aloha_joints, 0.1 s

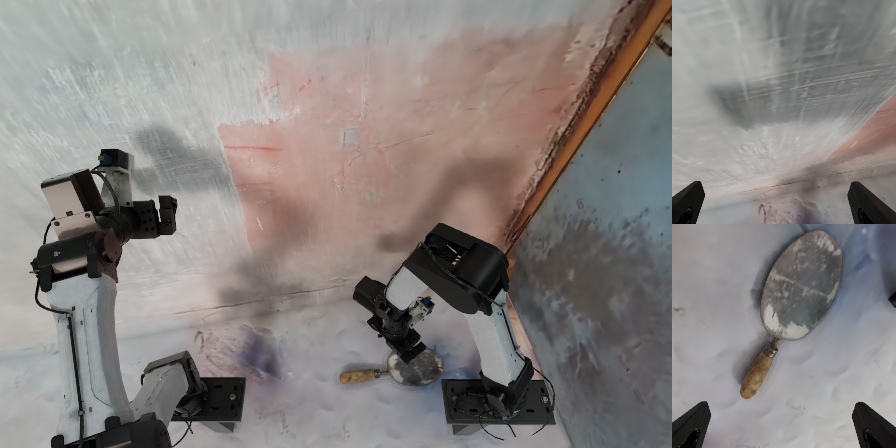R joints 50 121 43 -19 2 101, 158 -132 188, -5 -11 -99, -78 -62 11, 95. L joints 20 52 63 -48 15 11, 275 362 605, 82 2 -57, 2 -100 0, 95. Camera -176 3 1190, 57 2 -82, 1 -100 -1
[0.347, 0.899, 1.101, -0.836, 0.269, 0.188, 1.00, 0.865, 2.115, 0.754, -0.326, 0.032, 1.761, 1.00]

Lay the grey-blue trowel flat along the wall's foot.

[0.347, 0.899, 1.101, -0.836, 0.269, 0.188, 1.00, 0.933, 2.426, 0.884, -0.111, -0.061, 2.023, 1.00]
